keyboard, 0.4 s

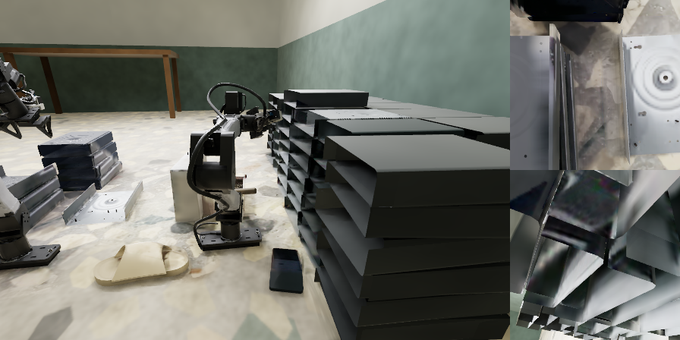R 64 165 922, 79 10 60, 18 91 -38, 19. L -769 194 850, -5 88 46, 99 0 12, 92. Camera 514, 0 36 93, 100 0 0

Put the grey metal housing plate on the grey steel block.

R> d34 r14 s60 i17 e23 j3
